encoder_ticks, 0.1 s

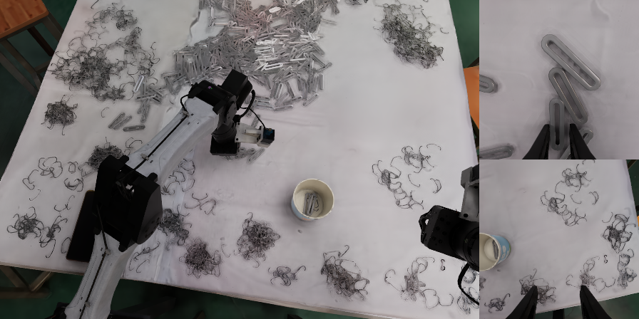R joints -11 74 76 -69 0 0, 284 -339 220, 39 -8 -92, -20 -98 0, 45. L joints -23 146 130 -68 8 63, 463 56 14, 3 -17 -99, -100 -5 -2, 22. Camera 151 2 761, 35 4 -93, 14 -99 1
1917,2895,2918,1268,2051,2046,45,1782,3714,3529,1269,2143,2770,22

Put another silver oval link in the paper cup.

1917,2895,2918,1268,2051,2046,45,1783,3726,3545,1258,2140,2771,15
